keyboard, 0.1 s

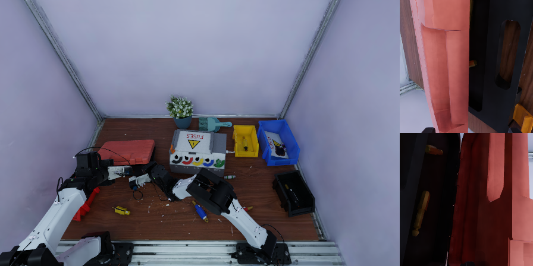R -281 796 481, -70 16 70, -10 -99 13, 0. L -397 741 419, -4 73 68, 5 68 -73, 54. Camera 877, -1 77 64, 100 1 0

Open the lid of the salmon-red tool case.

-
